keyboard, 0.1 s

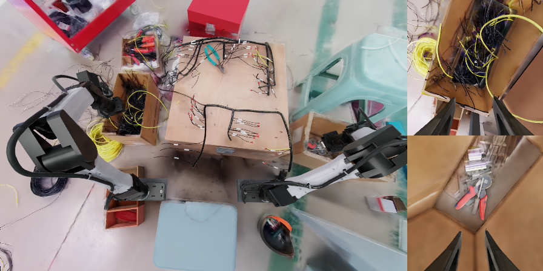R 660 814 182, 20 98 5, 27 0 -96, 34. L -415 681 316, -7 98 18, 93 0 36, 54. Camera 1011, 0 96 28, 100 0 0

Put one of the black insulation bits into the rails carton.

R> a4 r15 s1 e1 j1
